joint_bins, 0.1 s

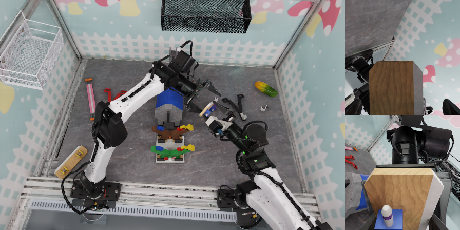R joints 22 41 24 20 -21 -44, 258 -136 286, 73 68 3, 47 -54 70, 56. L joints -41 125 125 -54 57 -78, 301 -139 262, -30 -85 -44, 45 -53 72, 90. Camera -145 -12 944, 49 2 -87, 6 -100 1

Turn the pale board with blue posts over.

128 128 128 128 128 128 41 128 129 128 128 129 129 248
